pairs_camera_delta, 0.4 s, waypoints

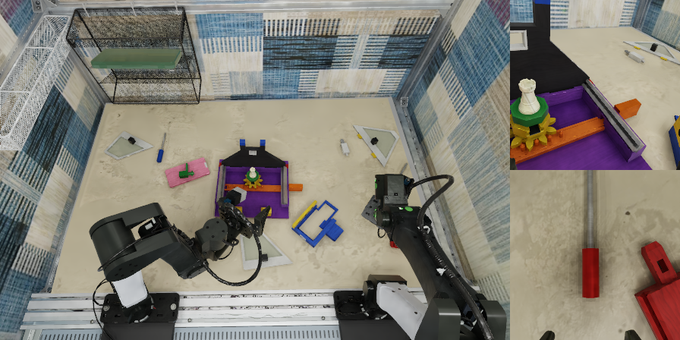R 363 125 869, 31 9 95, 81 50 -31, 41. L -6 92 867, 58 -61 55, 82 38 -44, 92. Camera 898, -2 -51 -86

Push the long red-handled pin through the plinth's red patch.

R: position x=+21 y=+8 z=+71 rotation rx=-0.1 ry=-0.4 rz=+0.3 grip=+1 | L: position x=+0 y=+0 z=+0 rotation rx=+0.0 ry=+0.0 rz=+0.0 grip=+1
